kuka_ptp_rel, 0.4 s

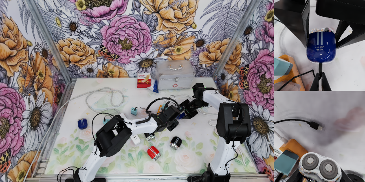R joints 0 114 80 -54 -30 51, 374 -226 58, 5 49 -87, -77 -54 -35, 55. L joints -57 128 91 -8 -9 3, 335 -171 61, 51 -50 -70, -79 -59 -15, 6. Camera -130 51 881, 65 -1 -76, -2 -100 0

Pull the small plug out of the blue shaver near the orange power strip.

R: PTP_REL {A1 -1.59, A2 2.80, A3 3.68, A4 -2.35, A5 -0.18, A6 -2.11}
R: GRIP(15.1)
L: PTP_REL {A1 -0.13, A2 -2.42, A3 -3.74, A4 1.41, A5 -0.11, A6 -0.08}
L: GRIP(0.0)
